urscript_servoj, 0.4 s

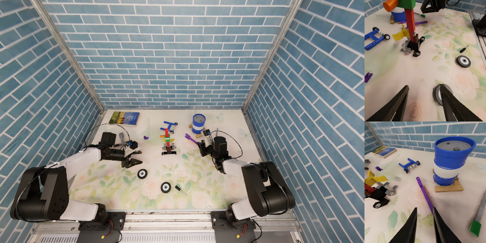R joints 11 90 30 29 -17 -3, 379 -180 79, 75 44 -49, 46 -88 -10, 30. L joints -1 88 45 -30 51 63, 280 167 89, 17 -78 -60, -96 -26 7, 58. Camera -53 -58 801, 64 -1 -77, -1 -100 1
servoj([0.1979, 1.5627, 0.5201, 0.5118, -0.2917, -0.0586]) # right
rq_move(170) # right
servoj([-0.0170, 1.5339, 0.7889, -0.5307, 0.8955, 1.1073]) # left
rq_move(92) # left

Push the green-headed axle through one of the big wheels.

servoj([0.2437, 1.5405, 0.4534, 0.5839, 0.1234, 0.1234]) # right
rq_move(163) # right
servoj([0.0589, 1.3996, 0.5574, -0.3721, 0.9596, 1.1373]) # left
rq_move(60) # left
